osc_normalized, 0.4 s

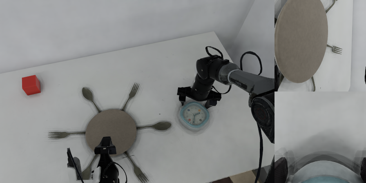R 359 -259 19, -1 0 -100, -41 -91 0, 76. L 231 74 98, 85 -14 -51, 50 -9 86, 89. Camera 13 44 770, 51 -13 -85, -25 -97 0

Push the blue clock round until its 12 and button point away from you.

[-0.094, 0.029, 0.003, 0.003, 0.008, -0.440, -0.72, 0.000, 0.000, 0.000, 0.000, 0.000, 0.000, -0.99]
